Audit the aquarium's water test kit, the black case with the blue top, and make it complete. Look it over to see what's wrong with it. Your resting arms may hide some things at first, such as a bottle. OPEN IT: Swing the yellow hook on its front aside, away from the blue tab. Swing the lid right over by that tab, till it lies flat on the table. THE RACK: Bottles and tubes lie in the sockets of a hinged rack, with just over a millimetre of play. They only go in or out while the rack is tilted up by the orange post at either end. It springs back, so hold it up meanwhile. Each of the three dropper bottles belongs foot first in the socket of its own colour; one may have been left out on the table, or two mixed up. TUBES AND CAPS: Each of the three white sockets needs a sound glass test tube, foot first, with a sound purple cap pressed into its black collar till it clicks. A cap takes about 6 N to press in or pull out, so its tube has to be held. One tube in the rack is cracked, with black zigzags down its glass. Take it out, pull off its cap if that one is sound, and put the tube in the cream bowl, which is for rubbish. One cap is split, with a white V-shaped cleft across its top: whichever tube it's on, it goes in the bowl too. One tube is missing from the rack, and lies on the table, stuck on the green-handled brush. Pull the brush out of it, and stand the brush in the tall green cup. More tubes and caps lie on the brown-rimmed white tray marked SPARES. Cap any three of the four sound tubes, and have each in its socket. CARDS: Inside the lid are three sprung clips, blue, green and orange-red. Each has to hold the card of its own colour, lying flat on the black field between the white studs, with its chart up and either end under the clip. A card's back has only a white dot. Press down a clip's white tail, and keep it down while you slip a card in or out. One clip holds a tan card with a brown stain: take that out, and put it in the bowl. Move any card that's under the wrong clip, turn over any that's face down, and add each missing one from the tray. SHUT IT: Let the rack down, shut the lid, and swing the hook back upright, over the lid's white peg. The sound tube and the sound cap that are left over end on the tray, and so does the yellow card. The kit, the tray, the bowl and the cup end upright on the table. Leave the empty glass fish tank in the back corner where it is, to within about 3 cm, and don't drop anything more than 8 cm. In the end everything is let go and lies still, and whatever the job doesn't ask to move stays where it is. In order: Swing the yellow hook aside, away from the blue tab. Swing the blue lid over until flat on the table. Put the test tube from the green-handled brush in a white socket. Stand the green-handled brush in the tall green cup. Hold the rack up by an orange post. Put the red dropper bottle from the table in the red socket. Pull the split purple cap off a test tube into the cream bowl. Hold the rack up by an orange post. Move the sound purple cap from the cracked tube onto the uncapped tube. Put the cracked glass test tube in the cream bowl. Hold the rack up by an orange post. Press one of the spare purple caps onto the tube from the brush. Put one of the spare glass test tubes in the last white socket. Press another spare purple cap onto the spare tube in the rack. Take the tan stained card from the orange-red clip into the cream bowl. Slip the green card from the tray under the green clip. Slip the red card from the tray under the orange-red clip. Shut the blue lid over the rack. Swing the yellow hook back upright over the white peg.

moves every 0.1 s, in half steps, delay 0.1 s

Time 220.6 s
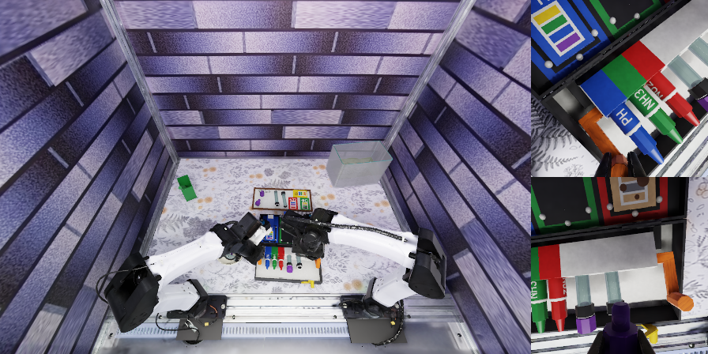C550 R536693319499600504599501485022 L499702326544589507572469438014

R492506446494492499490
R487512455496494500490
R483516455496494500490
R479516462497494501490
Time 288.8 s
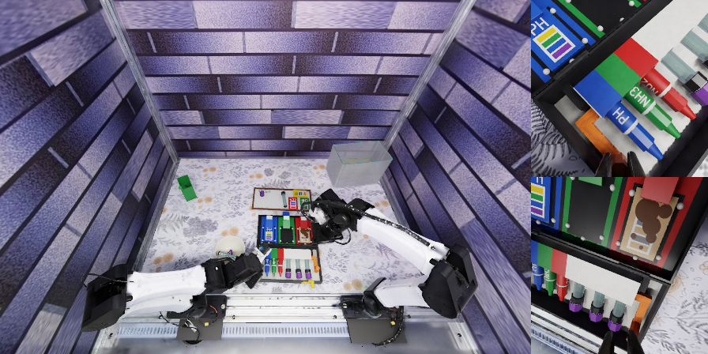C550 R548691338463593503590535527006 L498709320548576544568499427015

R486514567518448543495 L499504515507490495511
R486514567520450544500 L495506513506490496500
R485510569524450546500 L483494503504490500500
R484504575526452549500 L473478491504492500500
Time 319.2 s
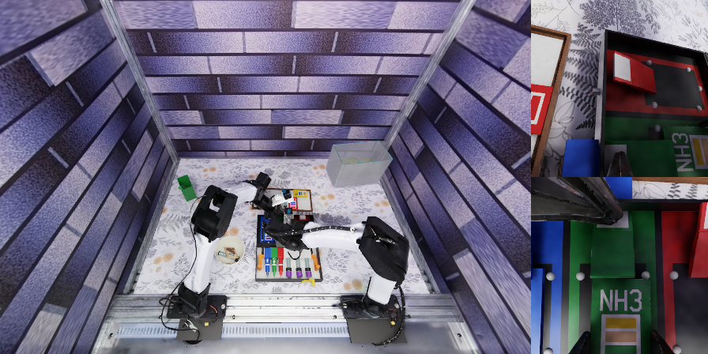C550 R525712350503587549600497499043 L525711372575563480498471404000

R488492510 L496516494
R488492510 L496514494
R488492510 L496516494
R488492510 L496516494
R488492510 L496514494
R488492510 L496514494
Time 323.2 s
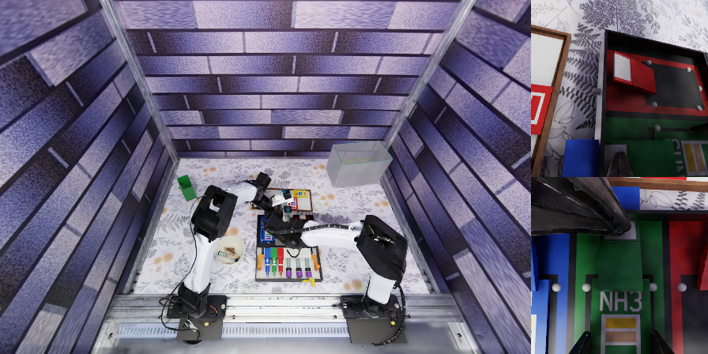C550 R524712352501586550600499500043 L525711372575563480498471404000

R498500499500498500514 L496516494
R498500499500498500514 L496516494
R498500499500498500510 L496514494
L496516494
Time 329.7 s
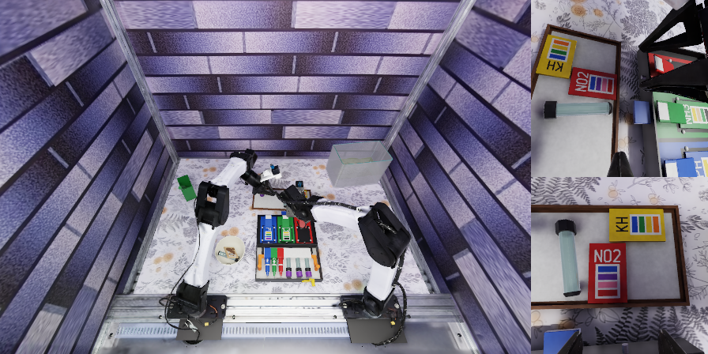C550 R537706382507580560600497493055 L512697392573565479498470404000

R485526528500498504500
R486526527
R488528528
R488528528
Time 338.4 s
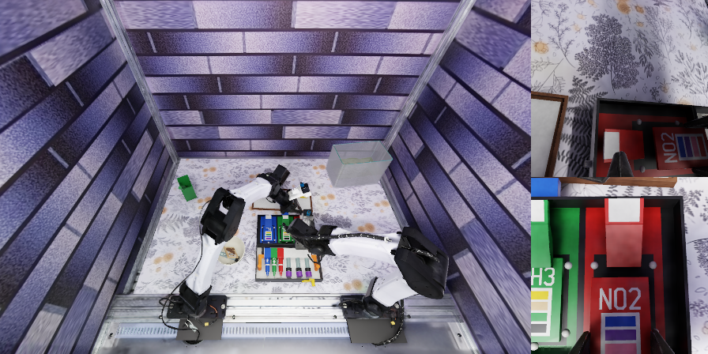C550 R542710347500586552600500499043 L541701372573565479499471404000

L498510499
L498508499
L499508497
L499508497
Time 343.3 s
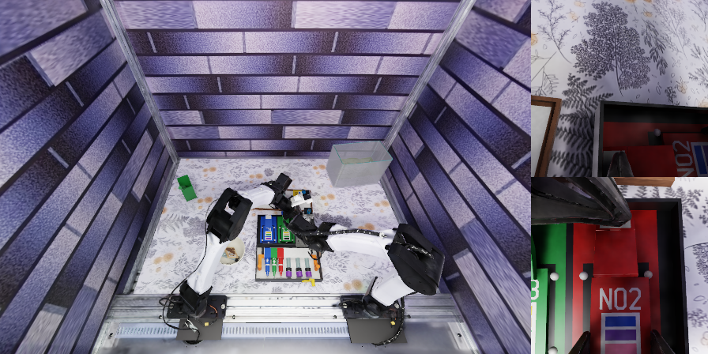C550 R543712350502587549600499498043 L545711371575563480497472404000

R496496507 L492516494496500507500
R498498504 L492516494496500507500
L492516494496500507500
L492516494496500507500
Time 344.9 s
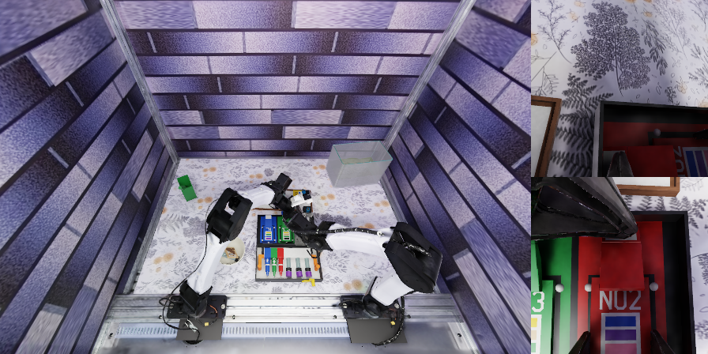C550 R543712352501586551600500498043 L545711371575563480497472404000

R504502502 L492516494496500507500
R504502502 L492516494496500507500
R504502502 L492516494496500507500
R502502501 L492516494496500507500
R504502500 L492516494496500507500
R502502501 L492516494496500507500
L492518494496500507500
L492516494496500507500
L492516494496500507500
L492516494496500507500
L492516494496500507500
R503504499 L492516494496500507500
R504506497 L492516494496500507500
R504506497 L492516494496500507500
R504506497 L492516494496500507500
R504506497 L492516494496500507500
R504506497 L492518494496500507500
R504506497 L492516494496500507500
R504506497 L492516494496500507500
R504506497 L492516494496500507500
R504506497 L492518494496500507500
R504506497 L492516494496500507500
R504506497 L492516494496500507500
R504506497 L492516494496500507500
R504506497 L492516494496500507500
R504506497 L492516494496500507500
R503506495 L492516494496500507500
R504506493 L492516494496500507500
R504506493 L492516494496500507500
R503506495 L492518494496500507500
R504506493 L492516494496500507500
R503506495 L492516494496500507500
R503506495 L492516494496500507500
R504506493 L492516494496500507500
R503506495 L492516494496500507500
R504506493 L492516494496500507500
R504506493 L492516494496500507500
R504506493 L492518494496500507500
R503506495 L492516494496500507500
R503506495 L492516494496500507500
R503506495 L492516494496500507500
R502504492 L492516494496500507500
R503504490 L492516494496500507500
R503504490 L492516494496500507500
R503504490 L492516494496500507500
R503504490 L492516494496500507500
R503504490 L492516494496500507500
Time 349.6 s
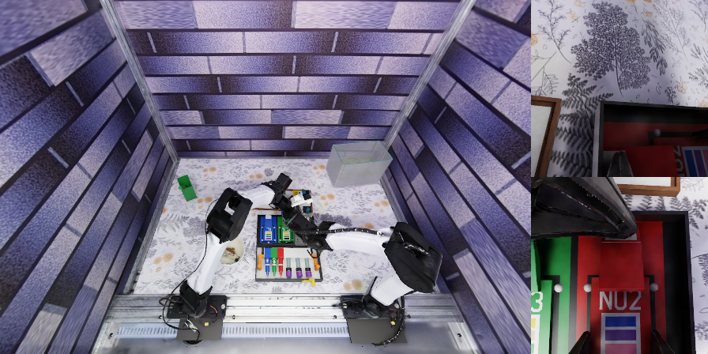C550 R543712352501586551600500499043 L545711371575563480497472404000

R503504490 L492516494496500507500
R503504490 L492516494496500507500
R503504490 L492516494496500507500
R503504490 L492516494496500507500
R503502490 L492516494496500507500
R503504490 L492516494496500507500
R503504490 L492516494496500507500
R503502490 L492518494496500507500
R503502490 L492516494496500507500
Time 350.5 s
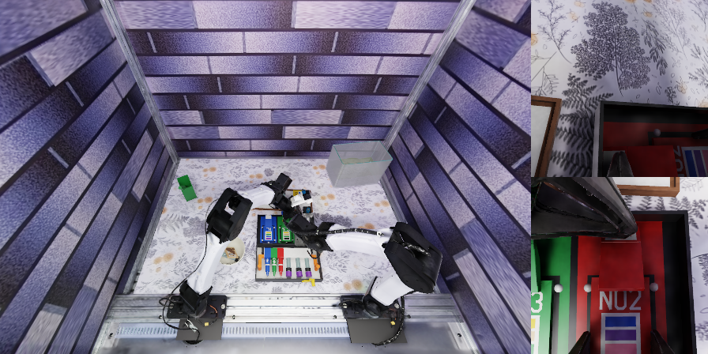C550 R543713352501586552600500498043 L545711371575563480497472404000

R504502493 L492516494496500507500
R503500495 L492516494496500507500
R503500495 L492516494496500507500
R502500496 L492518494496500507500
R502500496 L492516494496500507500
R502500496 L492516494496500507500
L492516494496500507500
L492516494496500507500
R499498497498500499514 L492516494496500507500
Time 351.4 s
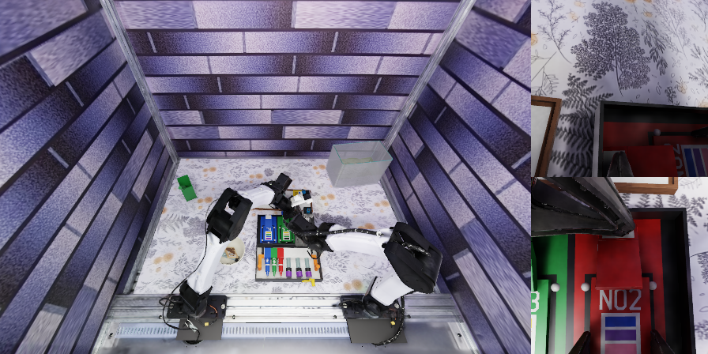C550 R543713352501586552600500498043 L545711371575563480497472404000

R499498497498500499514 L492516494496500507500
R498498499497500501510 L492516494496500507500
R490494506 L492516494496500507500
R490492506 L492516494496500507500
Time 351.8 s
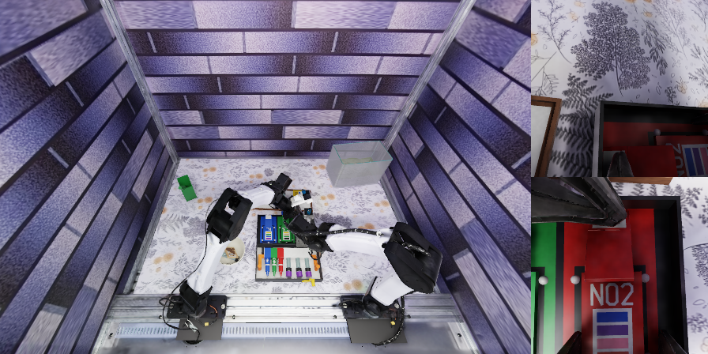C550 R545714350503587549600498498055 L545711371575563480497472404000

R490492506 L492516494496500507500
R492494507 L492516494496500507500
R492492507 L492516494496500507500
R492478498 L492512494496500507500
R493464487 L494508495496500507500
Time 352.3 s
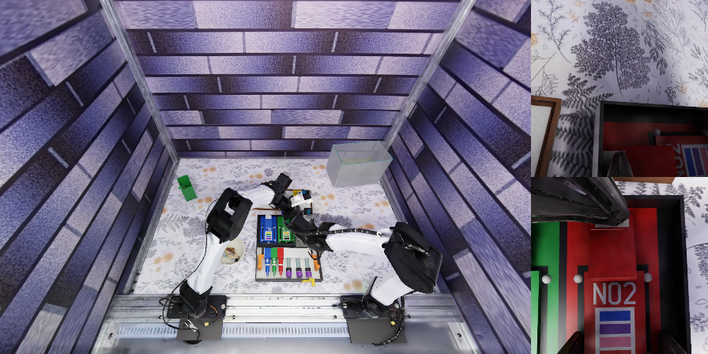C550 R544713351502587549600499498055 L545711371575563480497472404000

R497454480 L494502495496500507500
R498450472 L496494495496500507500
R504468479 L496486494497500505500
R510486485 L498480495
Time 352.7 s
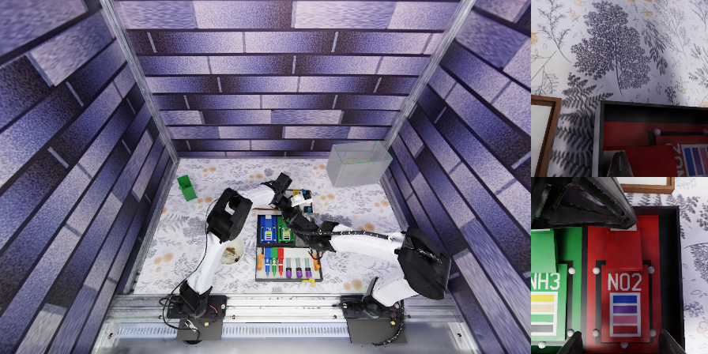C550 R542705348499587550600502499055 L545712371575563479498472404000

R513500493501502494500 L498470495
R511502497503502495500 L496460495
R507500499 L493454496
R507500499 L492450498
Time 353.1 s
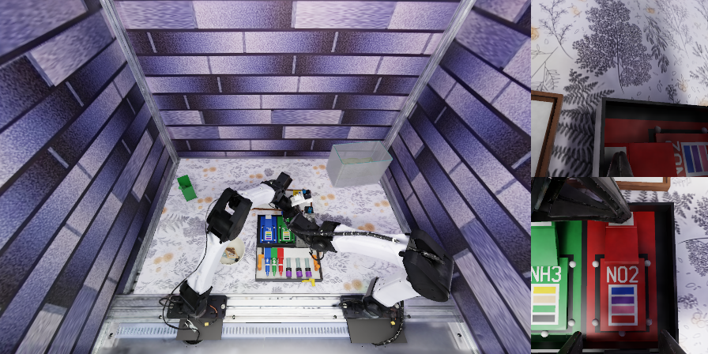C550 R543705347500587549600501499055 L544711372573565480499471404000

R506500501 L492446498
R506502501 L492440498
R506502501 L492436498
R505504498 L491432500503502495500
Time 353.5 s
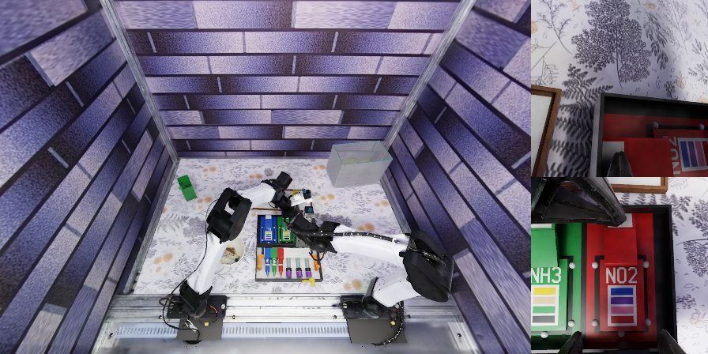C550 R543705347501586551600500498055 L543711371571567478500469405000

R504504497 L490428502504502493500
R501504498 L495428502505502491500
L498428504505502489500
L501428503507502490500
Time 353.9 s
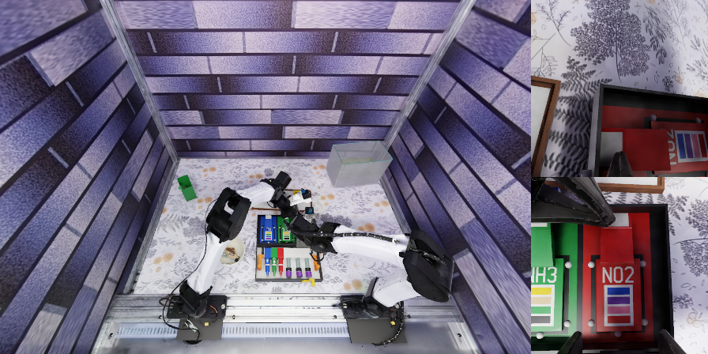C550 R543705347502586551600499498055 L542711371570568478501467405000

L503428504508504488500
L503428504508504488500
L503428504508502488500
L504434505508502488500
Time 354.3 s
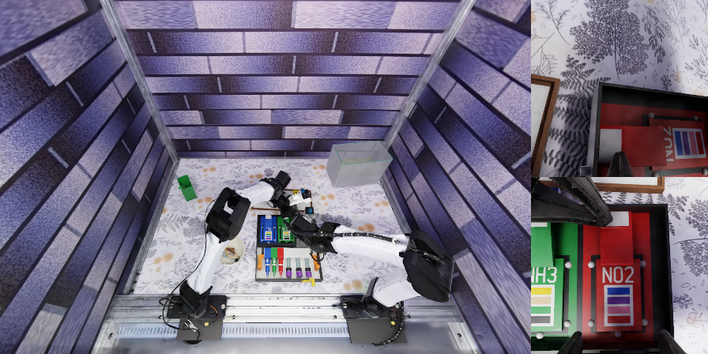C550 R543705347502586551600499498055 L541710370570568477501467406000

L510444507509502487500
L513454514509502487500
L515462514509502487500
L514470512508502488500
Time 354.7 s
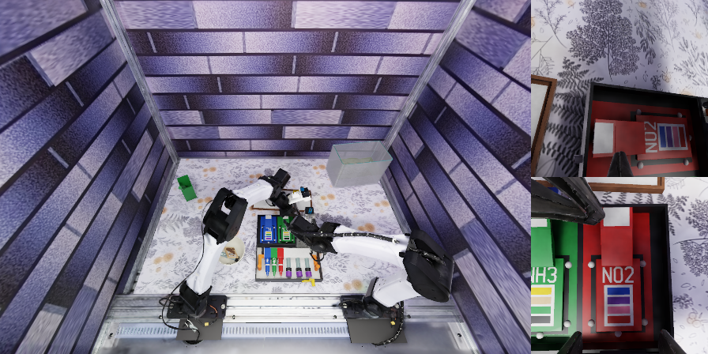C550 R543705347502586551600499498055 L540705370570568477501467405000

L512478508505502489500
L511486505504502493500
L507492504
L504498502
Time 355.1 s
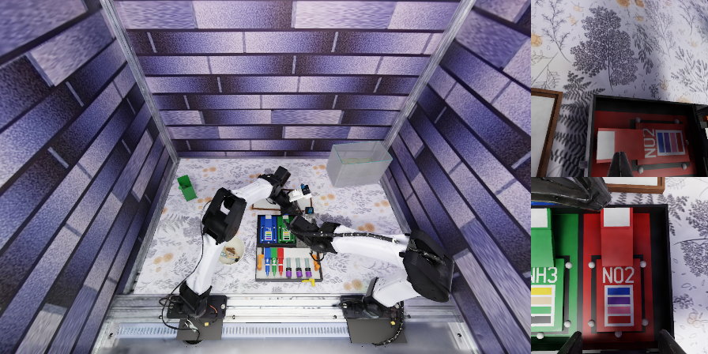C550 R543705347502586551600499498055 L542703371572566478499469405000

hold
L500506500
L498506499
L498506499
L498506499
L498506499
L498506499
L498506499
L498504499
L479502494
L456498489
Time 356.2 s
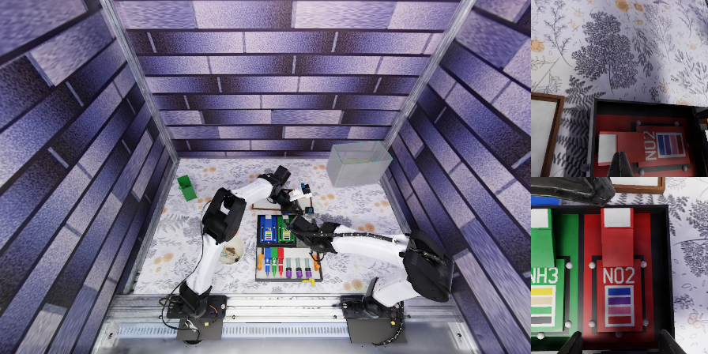C550 R543705347502586551600499498055 L542702371573565478498470405000

L430494480
L414484474
L418476471
L420476468501504498535
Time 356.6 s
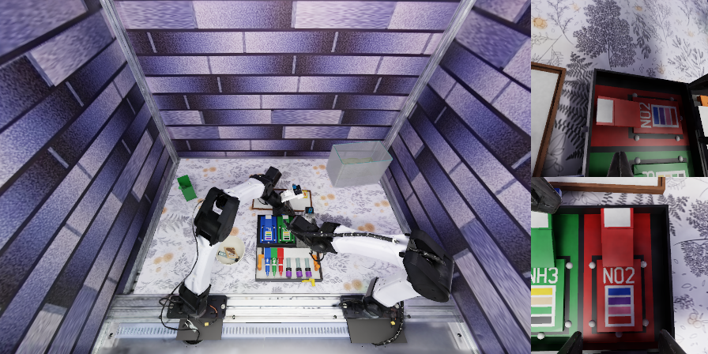C550 R543705347502586551600499498055 L530701370573566480500470405000

L417482464498504499535
L419490461497504501523
R496488507494500499500 L416492462496504500506
R492478516489500499500 L415490459496504500505
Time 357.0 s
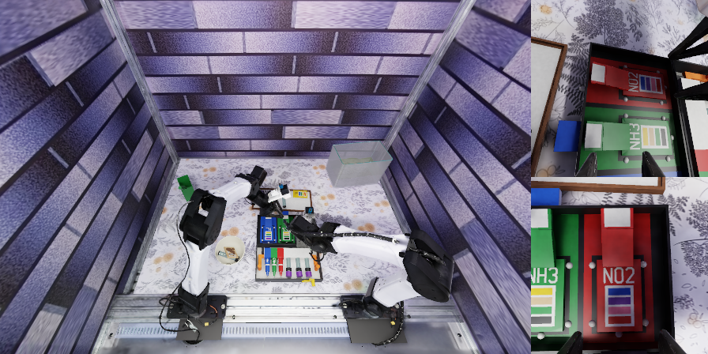C550 R543705347502586551600499498055 L517698368573565481500472404037

R486468522487498500500 L420488459496504500500
R479456536481498502500 L417488455495506502500
R480454544472498502500 L416488453493506501500
R480456544467496499500 L419490452493506501500
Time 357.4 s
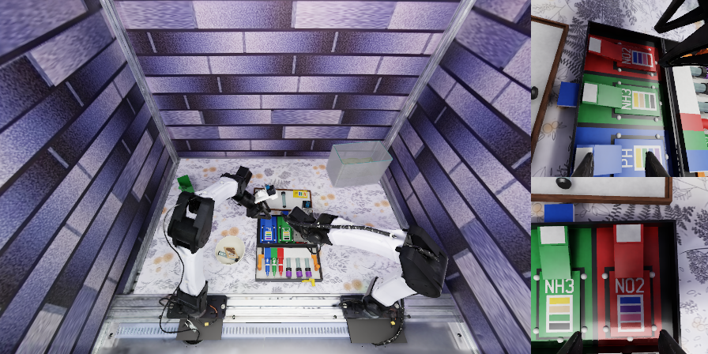C550 R540701352501589546600501497055 L506695366574565483500474403039

R480468539463494497500 L416492448491506500500
R481480533459492497500 L417490446491506500500
R484488528459492497500 L422488446491506500500
R485498528459492497500 L420488446489506499500
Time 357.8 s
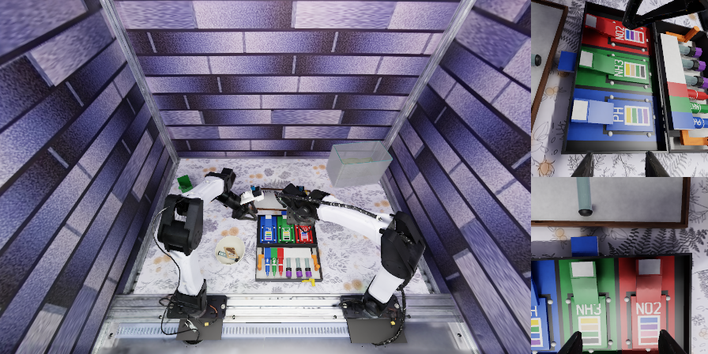C550 R533695363500595532600502496055 L490693363574566483501475403039

R486504527459492497500 L419486443489506499500
R485508526461492498500 L421488444488506501500
R482522531458494499500 L450494448488508501500
R485530530457494500500 L477498452487508503500
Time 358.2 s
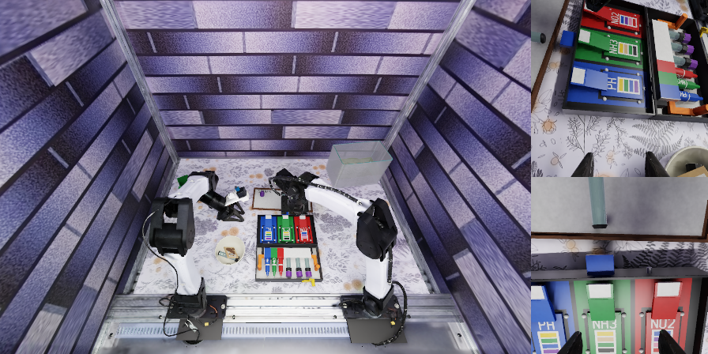C550 R529696370500598518600501497055 L479691361575565485501476403039

R486532527460494500500 L494502459487508503500
R495532513464494500500 L499504463487506504500
R499526502469494500500 L499504466487504504500
R502520496473496500500 L499504468487504504500
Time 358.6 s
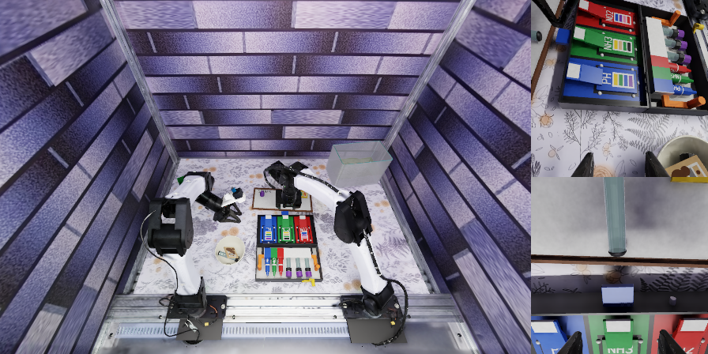C550 R524703378499600503600501497055 L477690359575564483499475403039

R503516499478496500500 L498504472488504505500
R505514498480498499500 L500502482492502503500
R508512497482498500500 L501502489
R508510497484498501500 L502500496
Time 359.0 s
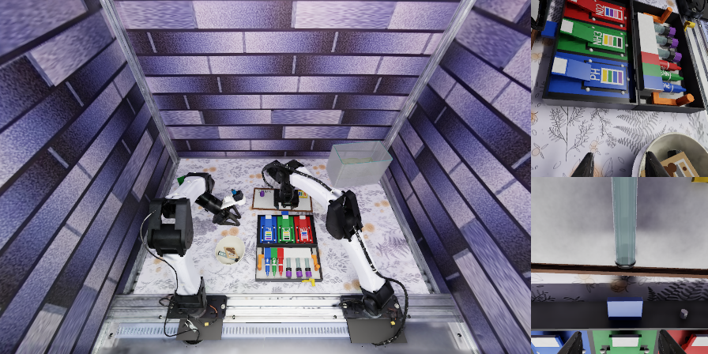C550 R523706380499600497600501498055 L477691355574564479498471404039

R507510499484498501500
R506510501484498501500
R508508497485498499500
R512506490487498498500
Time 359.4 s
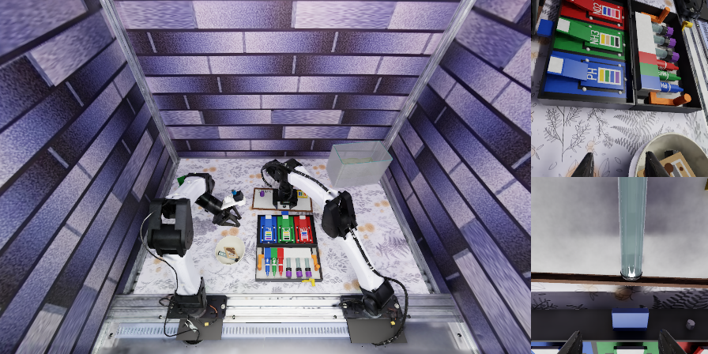C550 R522708382498600494600501498055 L477691355573564478498470405039

R514500487487498498500
R513498488489498499500
R512498490491498500500
R511500492491498500500
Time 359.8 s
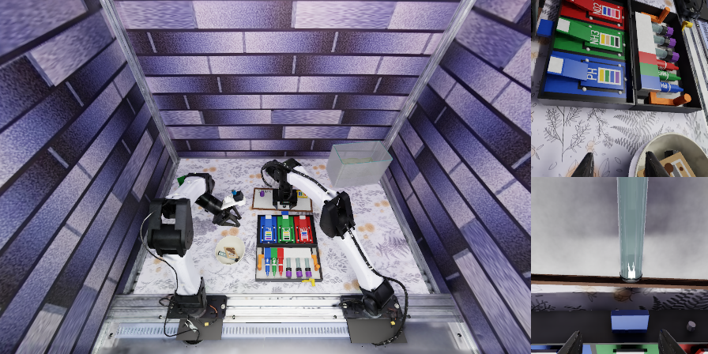C550 R522708381499600492600501498055 L477691355573564478498470405039

R510500494493498501500
R508500497
R504500497
hold
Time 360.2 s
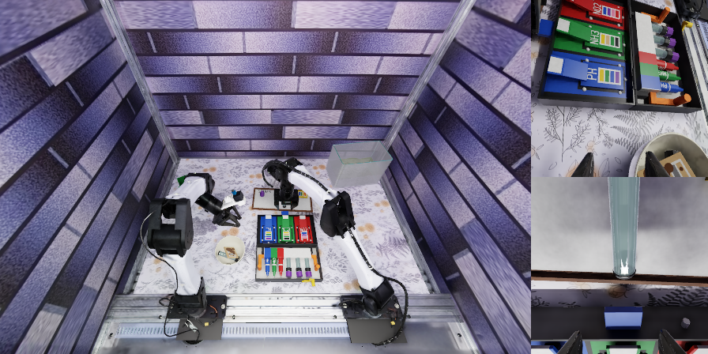C550 R524708381499599489600501499055 L477691355573564478498470405039

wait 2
R501514498496500498500
R503524495494500499500
R503532495492500498500
R503528495494500499500
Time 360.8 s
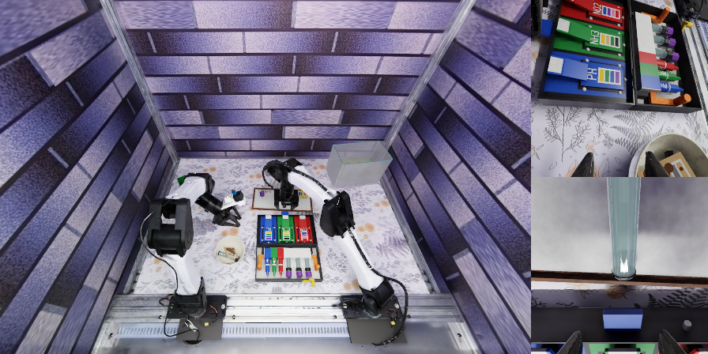C550 R524710380499599486600501499055 L477691355573564478498470405039

R504528497
R503526499
R499524502
R496518507
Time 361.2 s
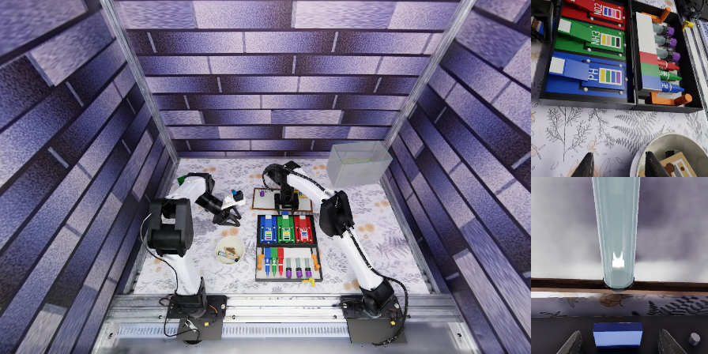C550 R525715378501598482600499500055 L477691355573564479498471404039

R495514509505502503500
R496506507
R497500505
R497496505
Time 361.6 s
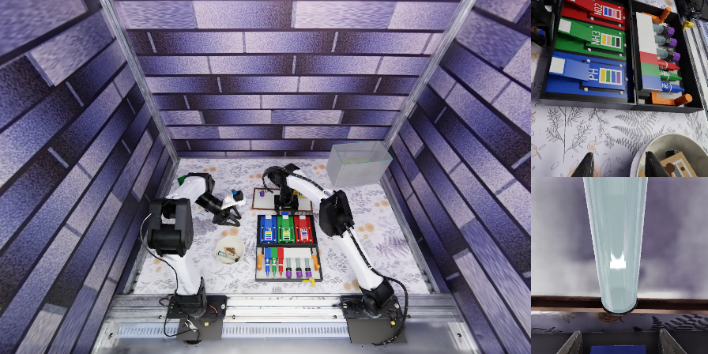C550 R525717378501599483600499499055 L477691355573564479498471404039

R498494504
R498494504
R498494504
R498490504
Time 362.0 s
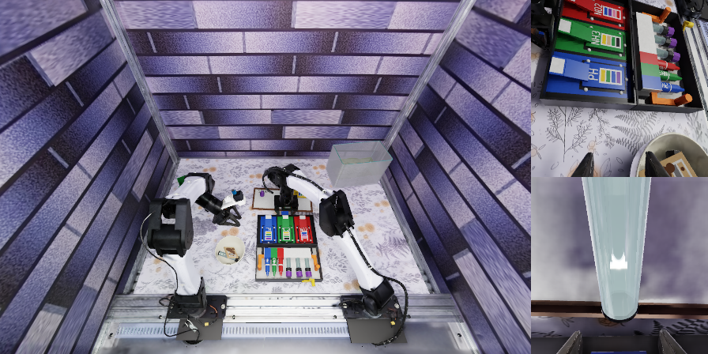C550 R525718379501599483600499499055 L477691355573564479498471404039

R498488504
R499488502
R499488502
R497488501
R499488502
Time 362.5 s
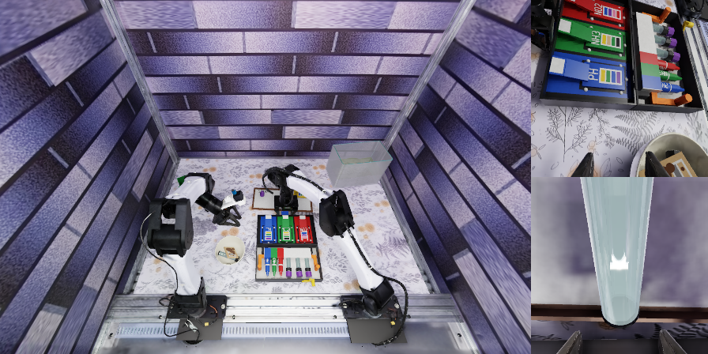C550 R525719379501599484600499499055 L477691355573564479498471404039

R499490502
R499492502
hold
hold
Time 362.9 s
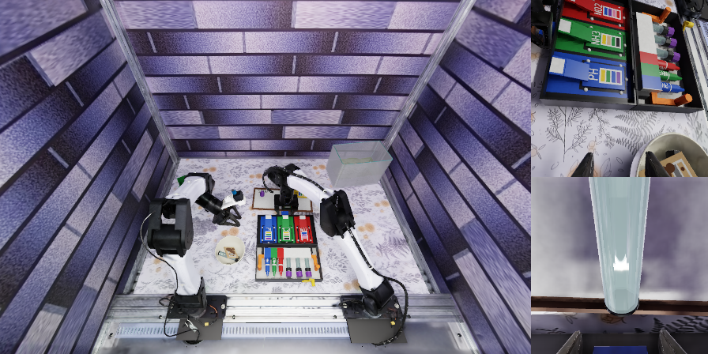C550 R524717379500599485600500499055 L477691355573564479498471404039

hold
R500500500500500500495
R500500500500500500495
R500500500500500500492
R500500500500500500492
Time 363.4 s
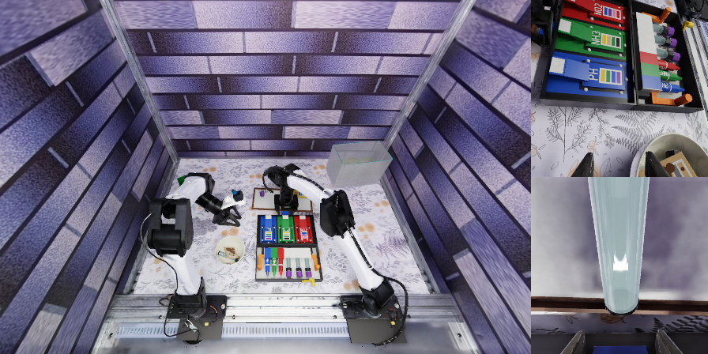C550 R524717379500599485600500499049 L477691355573564479498471404039

R498498499500500500492
R498498499500500500492
R500498500500500500492
R500500500500500500492
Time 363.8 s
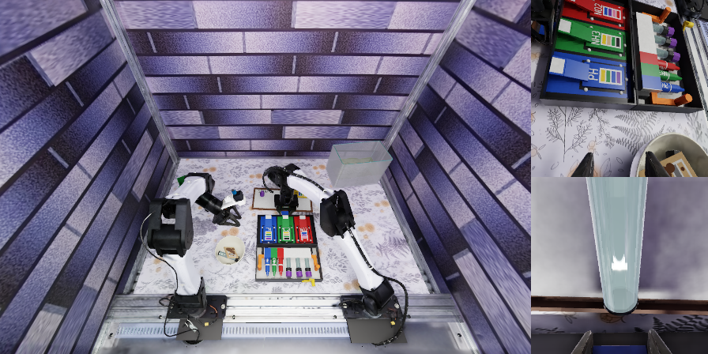C550 R524717379500599484600500499037 L477691355573564479498471404039

R499500502500500500492
R497500501500500500492
R500500500500500500492
R499500502500500500495
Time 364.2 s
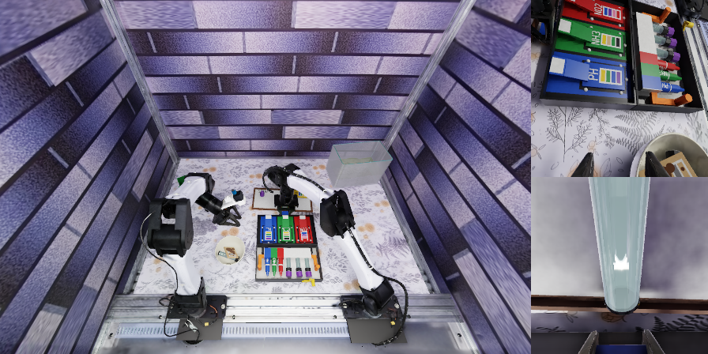C550 R524717379500599484600500499032 L477691355573564479498471404039

R500500500500500500495
R500500500500500500506
hold
R499490502
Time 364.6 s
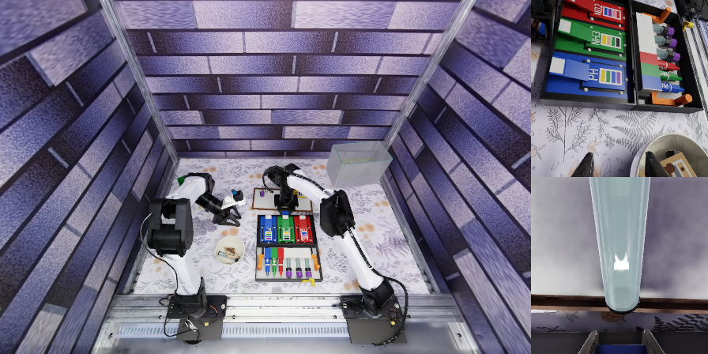C550 R524717379500599484600500499032 L477691355574564479498471404039

R499482502504500500500
R499466502507500499500
R500456500507502499500
R503432499512502499500
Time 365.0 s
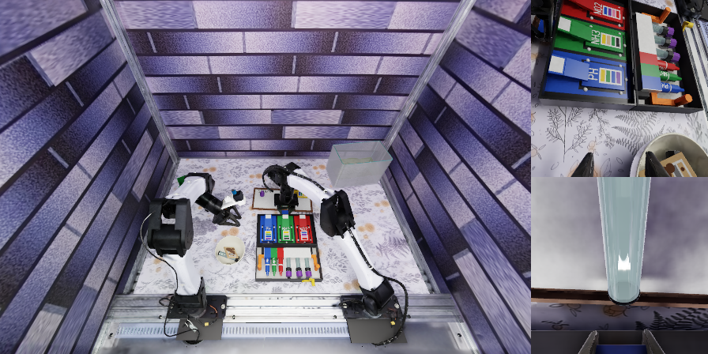C550 R524715379499599485600501499032 L477691355574564479498471404039

R503412495516502499500
R503396486519502498500
R503386477519502498500
R505388464518502500500
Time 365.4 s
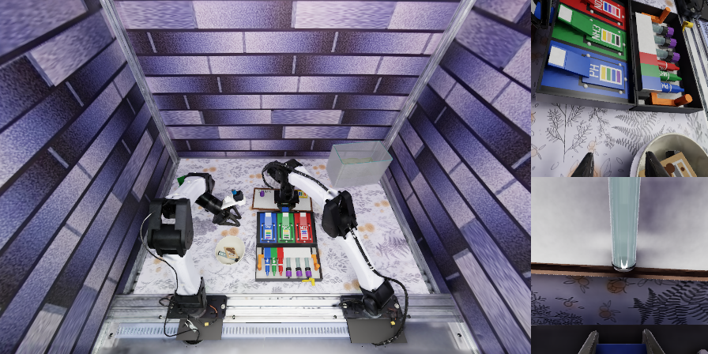C550 R524704378500600491600500500032 L477691355574564479498471404039

R505398455516504499500
R505408446514504498500
R506416440512504499500
R505428433509504500500
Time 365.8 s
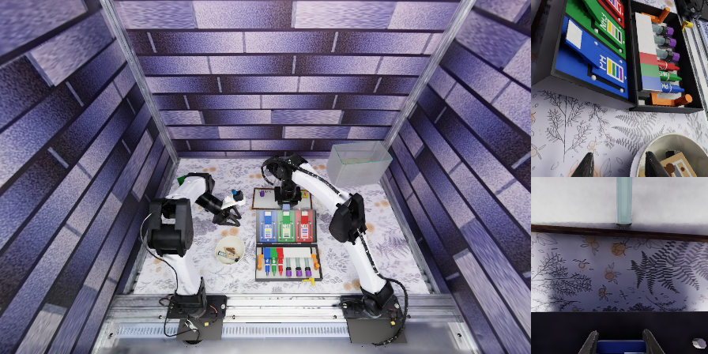C550 R523690372500600500600500500032 L477691355574564479498471404039

R504434426507504499500
R504450435
R505466446
R505480460
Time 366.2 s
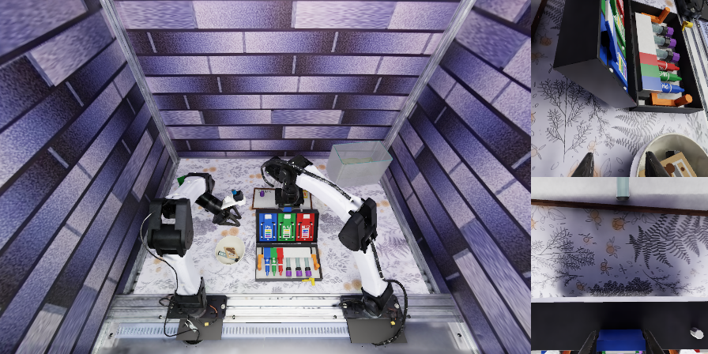C550 R523682364500600504600500500032 L477691355574564479498471404039

R505486464
R505486464
R504486462
R504486462
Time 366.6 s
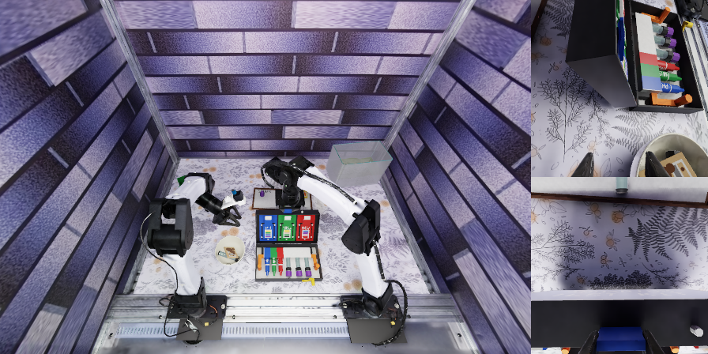C550 R523680362500600505600500499032 L477691355574564479498471404039

R504486462
R504490466
R502492470
R503494472
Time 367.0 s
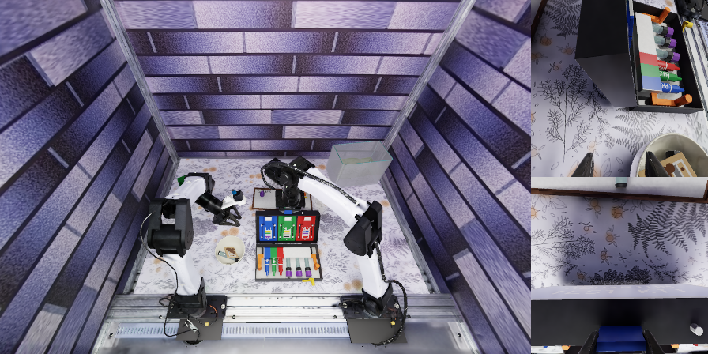C550 R523679360500600505600500499032 L477691355574564479498471404039

R504494475
R504494475
R504494475
R503496477
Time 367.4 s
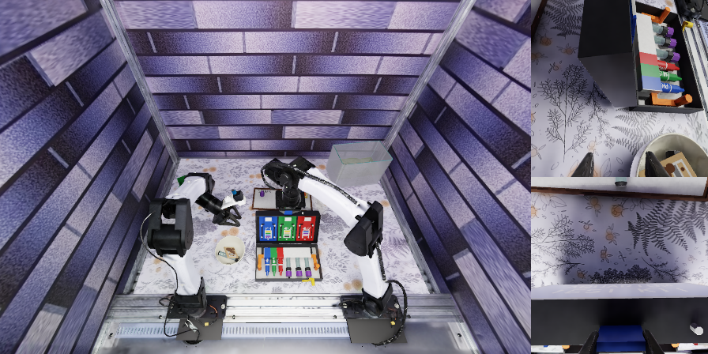C550 R524678359500600505600500499032 L477691355574564479498471404039

R502498483
R503502490
R502504492
R501504494
